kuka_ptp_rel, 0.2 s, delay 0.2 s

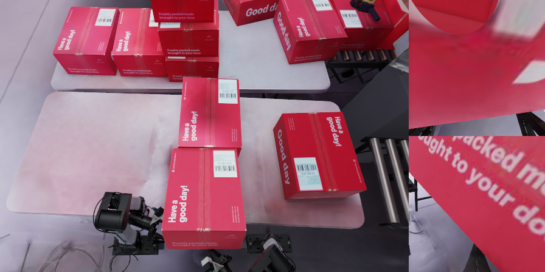R joints 128 106 51 -61 75 93, -15 -28 113, 83 51 -23, 56 -73 40, 0. L joints -5 102 20 -62 72 110, 52 144 83, -33 -93 -18, -81 18 56, 94. Camera -17 0 1248, 42 -1 -91, -1 -100 1

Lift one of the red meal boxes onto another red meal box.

R: PTP_REL {A1 -0.03, A2 -0.26, A3 -0.19, A4 0.57, A5 0.14, A6 -0.68}
L: PTP_REL {A1 -0.08, A2 -0.70, A3 -0.15, A4 0.82, A5 0.06, A6 -0.89}
L: GRIP(94.6)
